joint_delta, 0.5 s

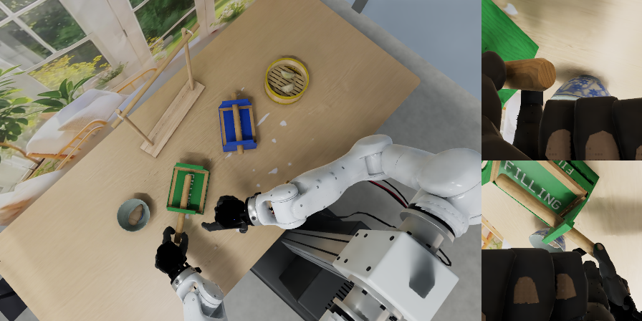R joints -68 -76 25 -111 -90 0 46, 330 133 161, -8 15 -99, -80 -60 -2, 88, tips -46 -104 178, -38 -222 183, 3 -140 115, 13 -136 104, 23 -130 90. L joints 101 -25 -55 -103 8 18 25, 411 282 87, 28 -73 -62, 86 48 -18, 18, tips -22 136 181, -22 177 183, -9 137 114, 2 136 103, 13 133 91. Camera 287 129 1130, 12 -16 -98, -75 -66 1

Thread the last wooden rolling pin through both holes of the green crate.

R500500500500500500500502t500500500i500500500r500500500l500500500 L486486508502509510491482t500500500i500500500
